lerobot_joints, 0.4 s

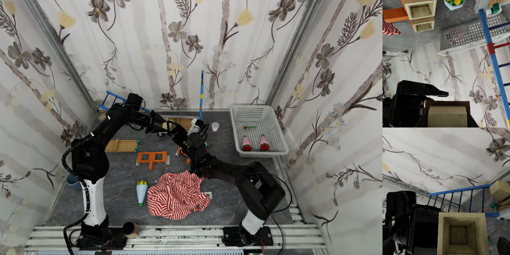R joints 40 96 53 42 8 66, 400 8 251, 85 53 -2, 21 -36 -91, 94. L joints -12 124 114 -57 66 -100, 431 54 221, -5 -92 -40, 95 -16 25, 35. Camera -123 -67 891, 63 0 -77, -1 -100 0
{"right_j1.pos": 40.4, "right_j2.pos": 95.8, "right_j3.pos": 52.7, "right_j4.pos": 42.3, "right_j5.pos": 8.5, "right_j6.pos": 65.5, "right_grip.pos": 99, "left_j1.pos": -12.1, "left_j2.pos": 123.5, "left_j3.pos": 113.9, "left_j4.pos": -56.6, "left_j5.pos": 65.8, "left_j6.pos": -100.2, "left_grip.pos": 37}

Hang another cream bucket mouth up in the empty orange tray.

{"right_j1.pos": 39.6, "right_j2.pos": 101.4, "right_j3.pos": 57.1, "right_j4.pos": 42.0, "right_j5.pos": 7.4, "right_j6.pos": 66.0, "right_grip.pos": 100, "left_j1.pos": -12.1, "left_j2.pos": 123.5, "left_j3.pos": 113.9, "left_j4.pos": -56.6, "left_j5.pos": 65.6, "left_j6.pos": -100.2, "left_grip.pos": 24}
